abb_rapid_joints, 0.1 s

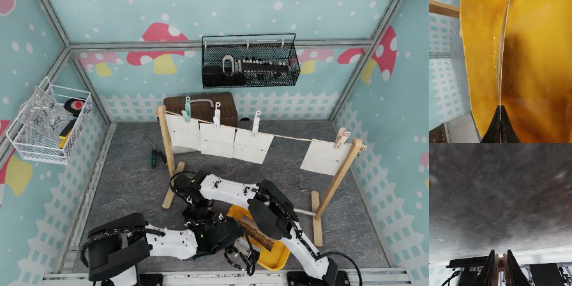R joints 58 136 109 -67 -25 81, 173 101 32, -40 16 -90, -41 -91 2, 18. L joints -71 96 39 15 -13 67, 165 -69 62, 44 -61 -66, -54 41 -74, 2. Camera -112 34 930, 61 -1 -79, -1 -100 0
T_ROB_R: MoveAbsJ [57.7,135.7,108.6,-67.4,-24.7,81.0], vmax, fine, tool0;
T_ROB_R: g_MoveTo 17.8;
T_ROB_L: MoveAbsJ [-71.4,95.8,39.0,14.5,-13.1,67.5], vmax, fine, tool0;
T_ROB_L: g_MoveTo 1.9;

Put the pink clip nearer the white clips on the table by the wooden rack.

T_ROB_R: MoveAbsJ [58.0,136.0,108.2,-68.4,-23.9,81.0], vmax, fine, tool0;
T_ROB_R: g_MoveTo 12.5;
T_ROB_L: MoveAbsJ [-71.2,95.6,39.1,14.6,-12.0,67.5], vmax, fine, tool0;
T_ROB_L: g_MoveTo 0.0;
